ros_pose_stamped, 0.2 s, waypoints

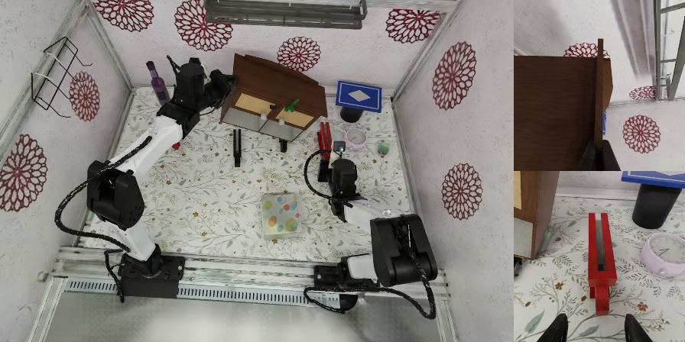R 375 -257 95, 89 2 -45, 3 -100 1, 46. L 506 74 312, 79 -55 -25, 1 -40 91, 6. Camera -122 -21 935, 46 1 -89, 5 -100 1
right_pose: {position: {x: 0.3753, y: -0.2567, z: 0.0954}, orientation: {x: -0.850, y: -0.017, z: -0.526, w: 0.002}}
right_gripper: {position: 0.0460}
left_pose: {position: {x: 0.5063, y: 0.0739, z: 0.3115}, orientation: {x: 0.753, y: 0.246, z: 0.367, w: 0.488}}
left_gripper: {position: 0.0060}

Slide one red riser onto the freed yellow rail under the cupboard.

right_pose: {position: {x: 0.3923, y: -0.2620, z: 0.0641}, orientation: {x: -0.839, y: -0.039, z: -0.542, w: 0.020}}
right_gripper: {position: 0.0463}
left_pose: {position: {x: 0.5062, y: 0.0739, z: 0.3115}, orientation: {x: 0.753, y: 0.247, z: 0.367, w: 0.487}}
left_gripper: {position: 0.0000}
